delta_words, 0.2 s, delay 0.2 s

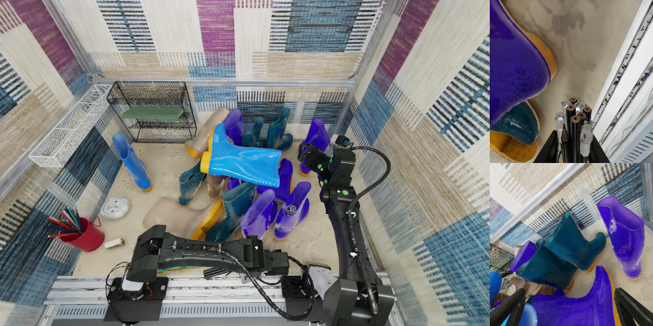R 245 548 512, -14 26 96, 82 57 -4, 93. L 9 774 195, -6 96 28, 25 29 -92, 27. Camera 868, 0 77 64, 100 -1 0

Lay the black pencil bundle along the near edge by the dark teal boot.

R right 0 L right 15 down 39 away 17 tipnear 10 cw 6 tipleft 6 close 6
